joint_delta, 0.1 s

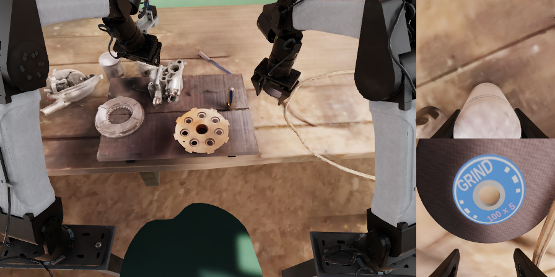R joints 21 131 103 -64 -2 52, 401 -153 16, -4 3 -100, -53 -85 0, 63. L joints -13 124 97 -42 2 5, 490 196 57, 36 -11 -93, -31 -95 -1, 61. Camera -85 6 559, 53 1 -85, 3 -100 0

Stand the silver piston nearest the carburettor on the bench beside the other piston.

R486532526500498486531 L500502496496505503515
